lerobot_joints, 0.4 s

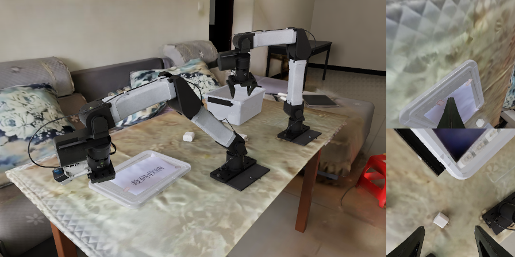R joints 55 93 89 -92 17 91, 185 -47 190, 18 -27 -95, -57 -81 12, 72. L joints 78 138 125 -79 29 4, 175 662 84, 48 -13 -87, 84 -23 49, 0. Camera -533 988 553, 64 -66 -39, -71 -70 0
{"right_j1.pos": 55.4, "right_j2.pos": 93.4, "right_j3.pos": 88.7, "right_j4.pos": -92.4, "right_j5.pos": 17.1, "right_j6.pos": 90.5, "right_grip.pos": 78, "left_j1.pos": 78.1, "left_j2.pos": 137.5, "left_j3.pos": 124.8, "left_j4.pos": -79.4, "left_j5.pos": 29.4, "left_j6.pos": 4.2, "left_grip.pos": 0}

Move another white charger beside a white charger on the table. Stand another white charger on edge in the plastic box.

{"right_j1.pos": 61.1, "right_j2.pos": 91.2, "right_j3.pos": 86.2, "right_j4.pos": -92.7, "right_j5.pos": 25.3, "right_j6.pos": 92.8, "right_grip.pos": 79, "left_j1.pos": 78.1, "left_j2.pos": 137.5, "left_j3.pos": 124.8, "left_j4.pos": -79.4, "left_j5.pos": 29.4, "left_j6.pos": 4.2, "left_grip.pos": 0}
